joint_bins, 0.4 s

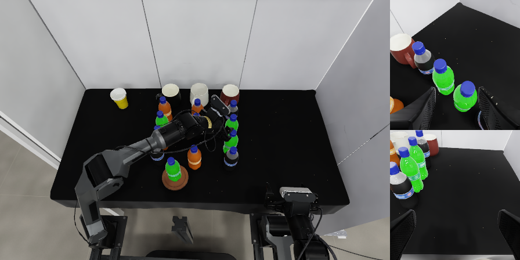R joints -1 -1 -30 -3 66 -1, 96 -319 199, 88 -5 -48, -3 -100 5, 99. L joints -58 110 -102 5 38 -4, 325 -144 217, 44 -60 -67, -81 -59 -1, 51. Camera -126 -47 912, 52 2 -85, 0 -100 -2

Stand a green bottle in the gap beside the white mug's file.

128 128 128 128 128 128 255 125 136 118 129 129 127 135
